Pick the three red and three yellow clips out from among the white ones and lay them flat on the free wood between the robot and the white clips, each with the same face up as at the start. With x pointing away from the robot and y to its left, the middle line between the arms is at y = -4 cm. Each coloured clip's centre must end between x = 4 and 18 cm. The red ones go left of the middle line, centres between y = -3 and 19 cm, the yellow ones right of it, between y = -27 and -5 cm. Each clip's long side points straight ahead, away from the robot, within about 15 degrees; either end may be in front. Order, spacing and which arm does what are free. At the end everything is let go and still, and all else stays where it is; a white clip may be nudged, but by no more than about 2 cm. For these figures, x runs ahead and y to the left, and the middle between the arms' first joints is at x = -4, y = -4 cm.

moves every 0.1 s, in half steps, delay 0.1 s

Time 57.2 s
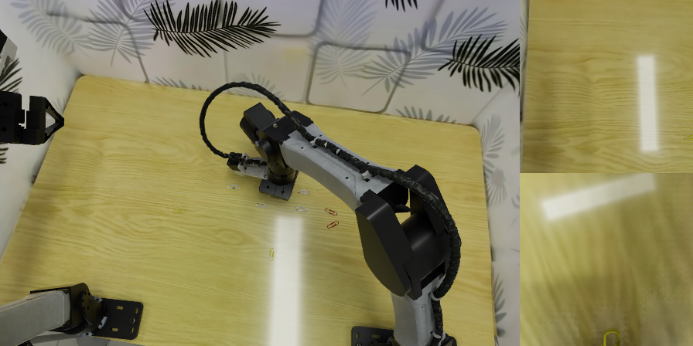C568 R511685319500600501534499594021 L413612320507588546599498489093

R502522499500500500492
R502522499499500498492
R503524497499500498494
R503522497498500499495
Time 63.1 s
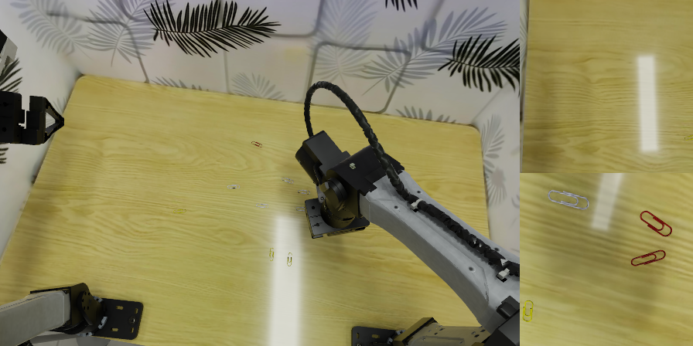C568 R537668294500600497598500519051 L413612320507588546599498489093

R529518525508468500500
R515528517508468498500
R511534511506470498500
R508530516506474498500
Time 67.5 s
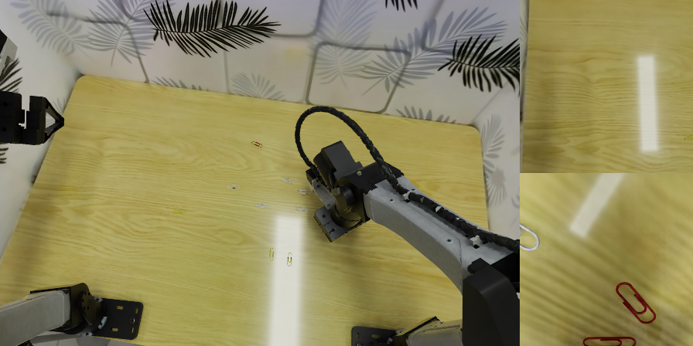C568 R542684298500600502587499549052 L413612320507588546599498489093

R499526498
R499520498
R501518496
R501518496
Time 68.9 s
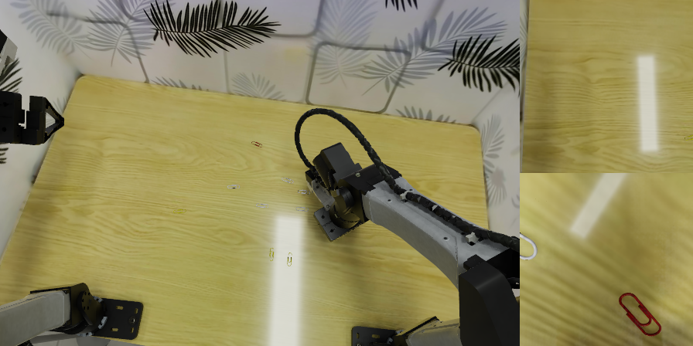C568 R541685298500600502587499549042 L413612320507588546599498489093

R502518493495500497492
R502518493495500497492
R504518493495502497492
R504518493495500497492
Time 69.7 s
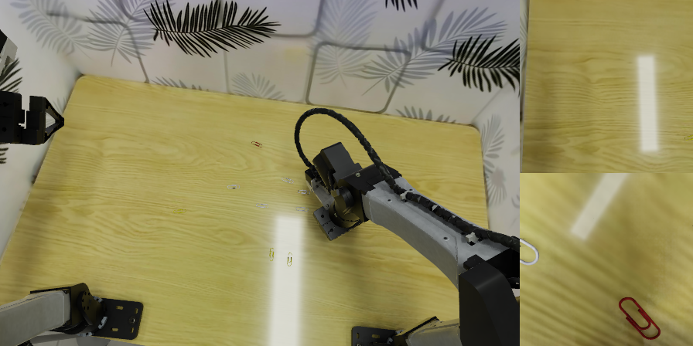C568 R541685298499600502587499549026 L413612320507588546599498489093

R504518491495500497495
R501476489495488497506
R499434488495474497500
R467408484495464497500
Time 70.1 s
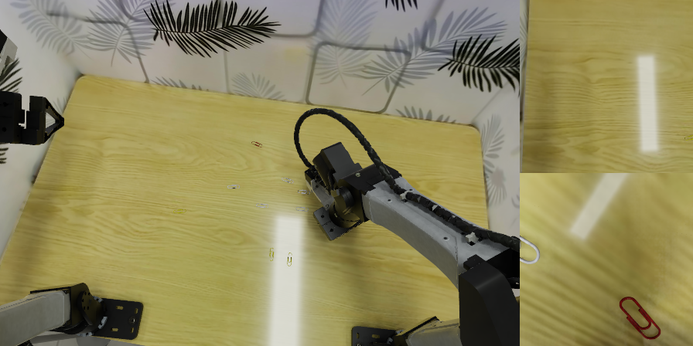C568 R541684297500600501585499552026 L413612320507588546599498489093

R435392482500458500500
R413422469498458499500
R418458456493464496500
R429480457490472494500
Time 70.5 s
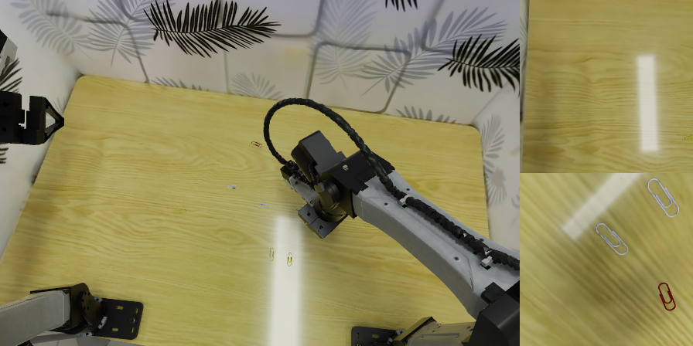C568 R528670296498600504571498570026 L413612320507588546599498489093

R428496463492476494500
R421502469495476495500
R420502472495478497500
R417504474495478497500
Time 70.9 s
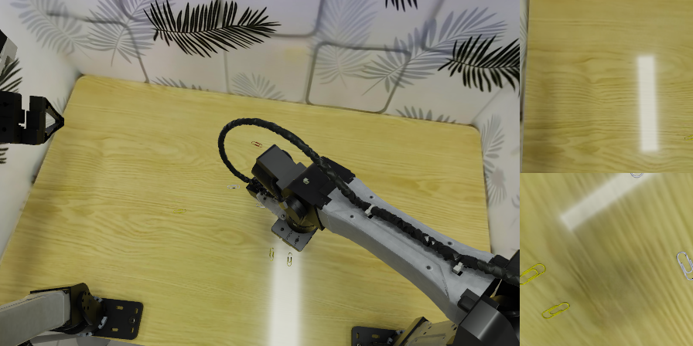C568 R516670291499600502558499581026 L413612320507588546599498489093

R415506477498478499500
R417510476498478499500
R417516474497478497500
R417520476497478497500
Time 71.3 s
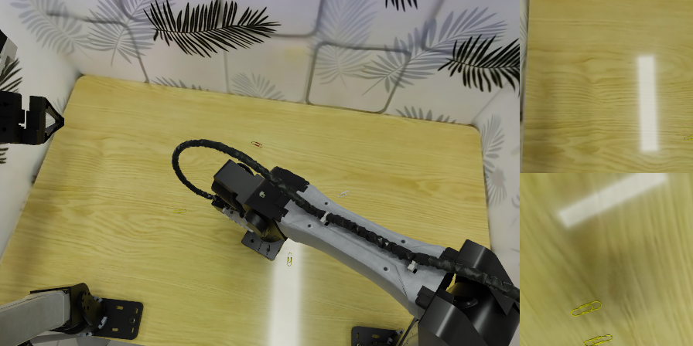C568 R502671287499600502546499589026 L413612320507588546599498489093

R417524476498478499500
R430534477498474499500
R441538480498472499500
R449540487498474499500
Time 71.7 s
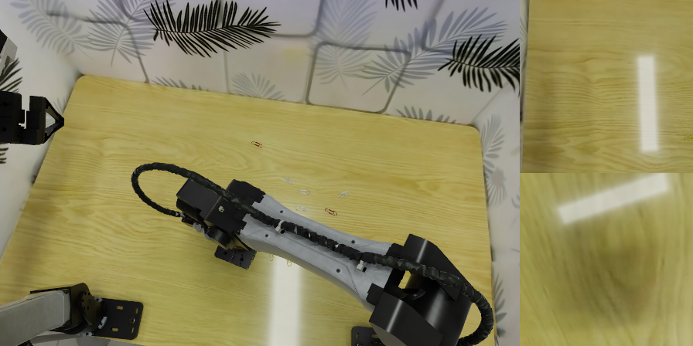C568 R491676284500600501535499594026 L413612320507588546599498489093

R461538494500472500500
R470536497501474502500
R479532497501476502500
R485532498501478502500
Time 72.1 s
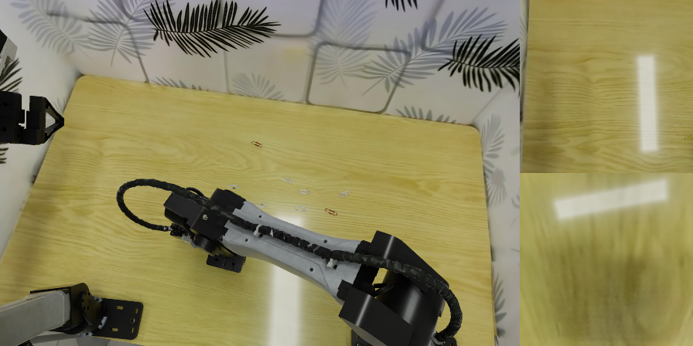C568 R487680283499600501523499597026 L413612320507588546599498489093

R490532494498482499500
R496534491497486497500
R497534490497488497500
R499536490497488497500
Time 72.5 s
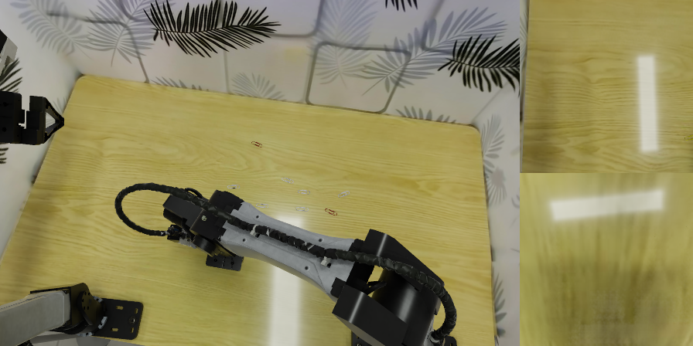C568 R486682284498600502516498599026 L413612320507588546599498489093

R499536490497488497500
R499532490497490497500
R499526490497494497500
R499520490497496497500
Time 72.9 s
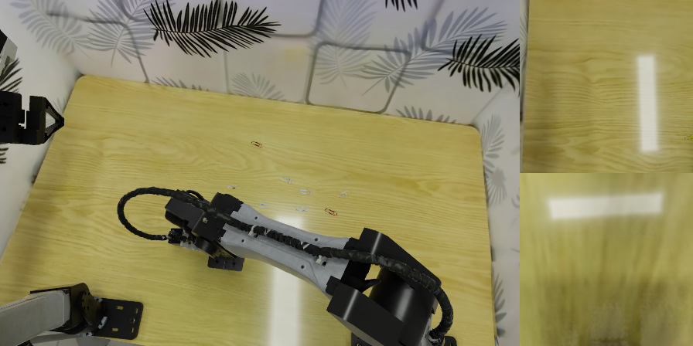C568 R486685284498600502512498599026 L413612320507588546599498489093

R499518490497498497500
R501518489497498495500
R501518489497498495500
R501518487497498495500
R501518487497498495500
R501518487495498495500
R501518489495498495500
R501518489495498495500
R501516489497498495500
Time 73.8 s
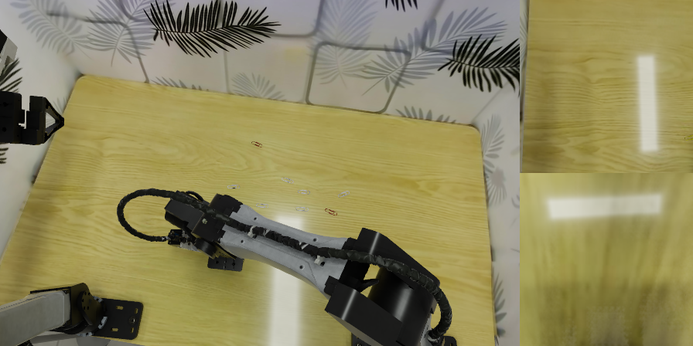C568 R486685284498600502512498599026 L413612320507588546599498489093

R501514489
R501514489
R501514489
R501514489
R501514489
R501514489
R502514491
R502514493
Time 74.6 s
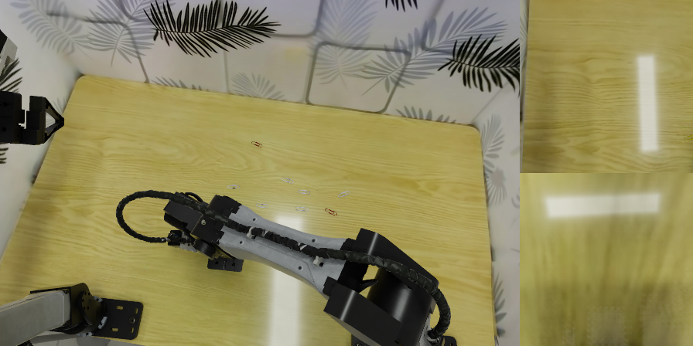C568 R486685284499600503511497599026 L413612320507588546599498489093

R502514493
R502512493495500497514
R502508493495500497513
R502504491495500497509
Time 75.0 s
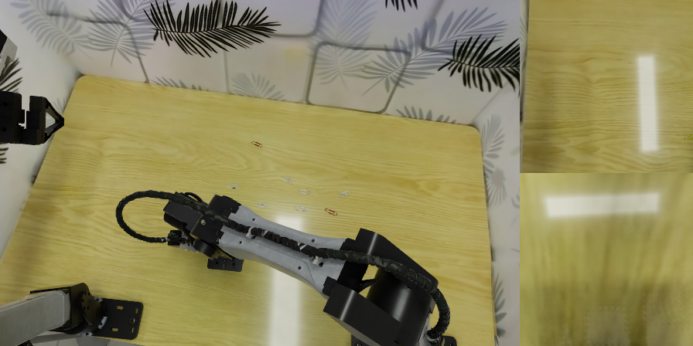C568 R486685284499600503511497599038 L413612320507588546599498489093

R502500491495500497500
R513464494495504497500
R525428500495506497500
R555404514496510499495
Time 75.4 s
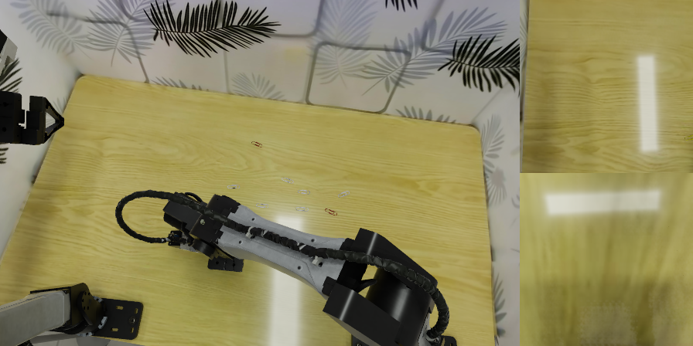C568 R487684283502600502511498599039 L413612320507588546599498489093

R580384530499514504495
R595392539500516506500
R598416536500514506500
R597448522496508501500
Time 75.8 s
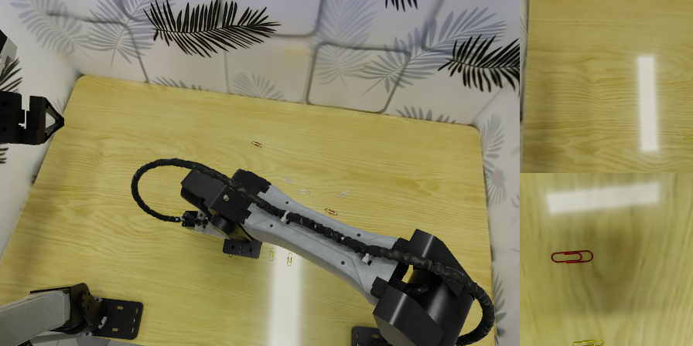C568 R499669291500600503520497598034 L413612320507588546599498489093

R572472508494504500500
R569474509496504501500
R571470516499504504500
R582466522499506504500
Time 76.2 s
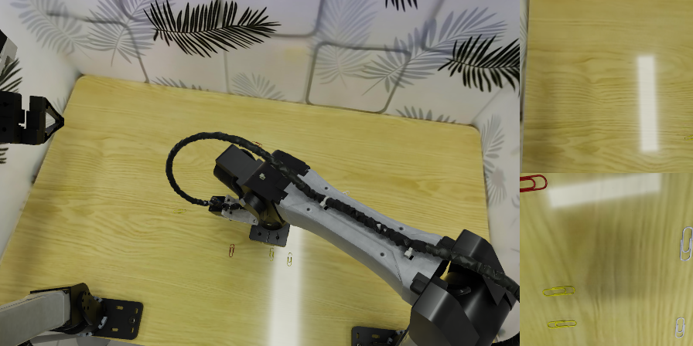C568 R510668293503600501523499597034 L413612320507588546599498489093

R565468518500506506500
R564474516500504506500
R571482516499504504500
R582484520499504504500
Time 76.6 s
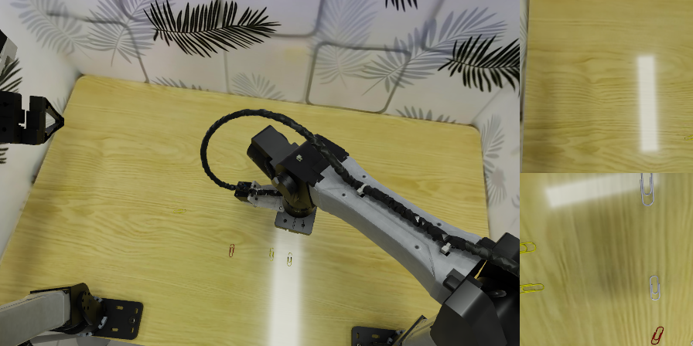C568 R521666298503600500527499596034 L413612320507588546599498489093

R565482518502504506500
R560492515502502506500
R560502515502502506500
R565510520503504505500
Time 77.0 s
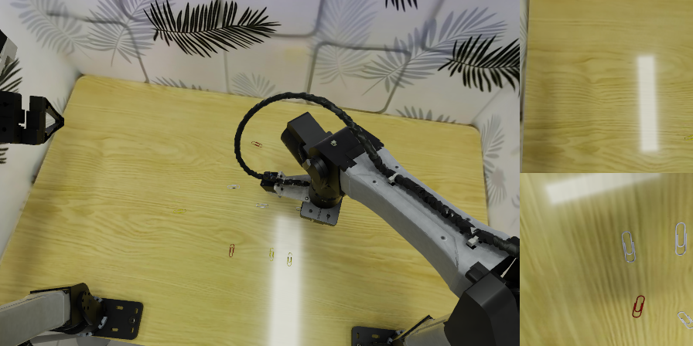C568 R532667301503600498531501595034 L413612320507588546599498489093

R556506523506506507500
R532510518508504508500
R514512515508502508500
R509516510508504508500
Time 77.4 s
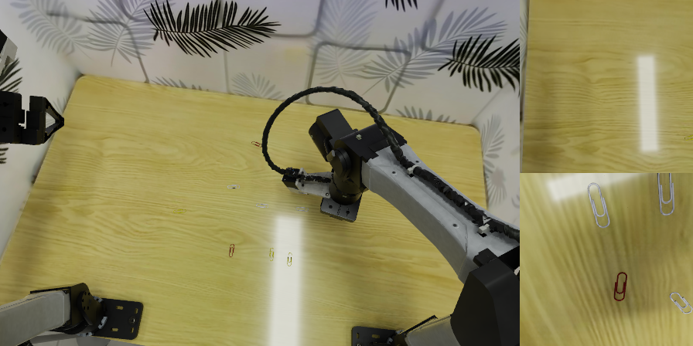C568 R540672304503600497534501594034 L413612320507588546599498489093

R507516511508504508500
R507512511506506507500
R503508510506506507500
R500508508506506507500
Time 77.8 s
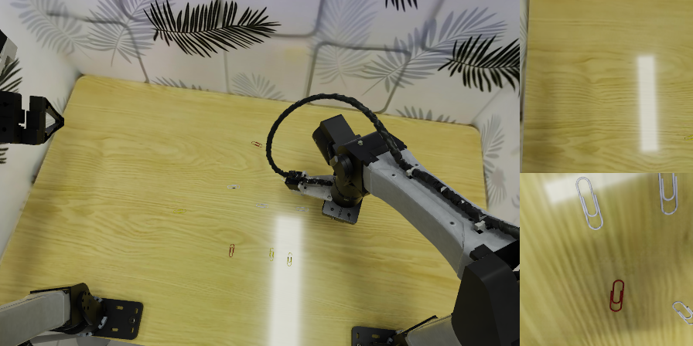C568 R541675304502600499535500594034 L413612320507588546599498489093

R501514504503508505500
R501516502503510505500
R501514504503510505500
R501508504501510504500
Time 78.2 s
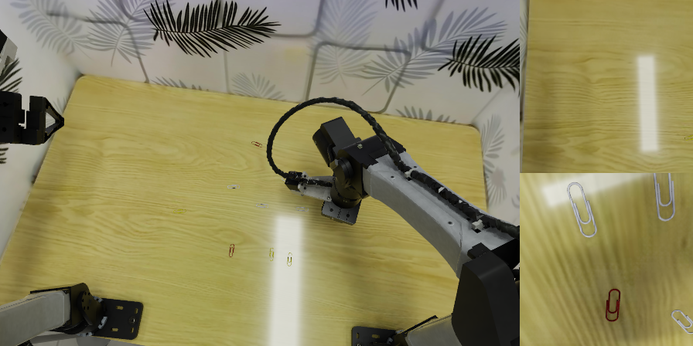C568 R541677305502600500536499593034 L413612320507588546599498489093

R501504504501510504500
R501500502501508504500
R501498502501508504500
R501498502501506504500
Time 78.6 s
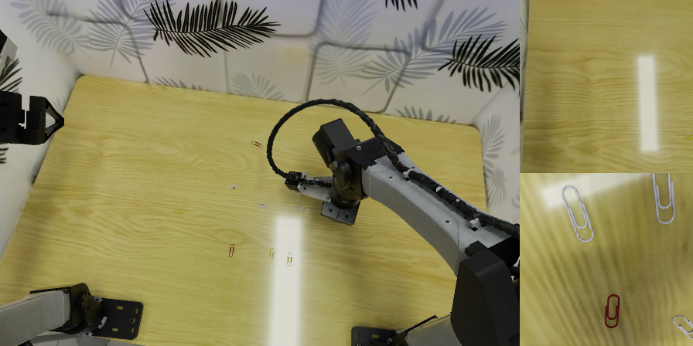C568 R541678305502600501537499593034 L413612320507588546599498489093

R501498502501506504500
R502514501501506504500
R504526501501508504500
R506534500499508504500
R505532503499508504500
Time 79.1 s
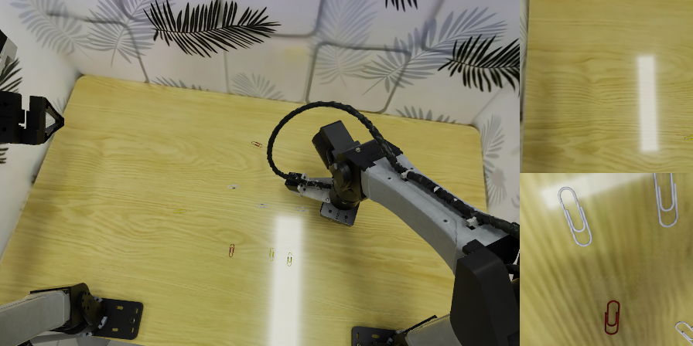C568 R542681304502600500538499593034 L413612320507588546599498489093

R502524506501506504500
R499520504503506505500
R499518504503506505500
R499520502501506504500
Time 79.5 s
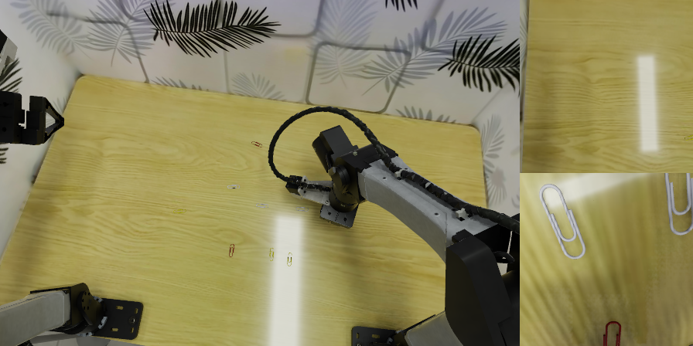C568 R542685304502600500538499592034 L413612320507588546599498489093

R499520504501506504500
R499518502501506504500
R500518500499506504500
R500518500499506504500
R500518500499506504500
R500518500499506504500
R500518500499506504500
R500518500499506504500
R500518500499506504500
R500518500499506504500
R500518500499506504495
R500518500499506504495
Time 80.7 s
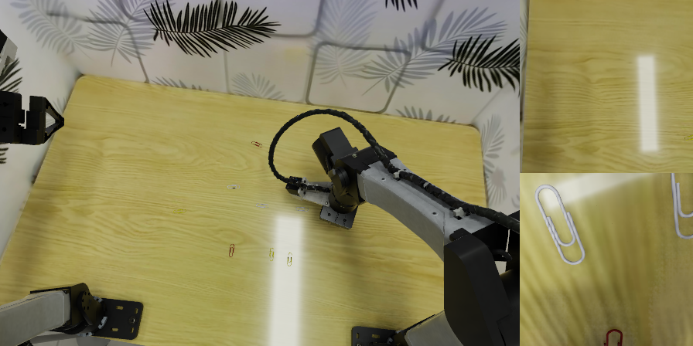C568 R542685304502600500538499592032 L413612320507588546599498489093

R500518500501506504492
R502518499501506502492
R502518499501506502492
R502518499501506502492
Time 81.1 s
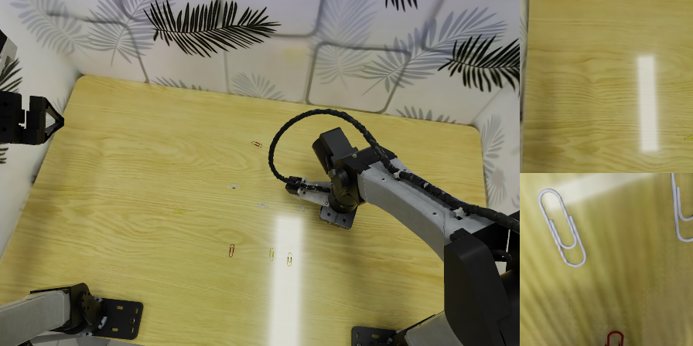C568 R542685305501600500538499592022 L413612320507588546599498489093

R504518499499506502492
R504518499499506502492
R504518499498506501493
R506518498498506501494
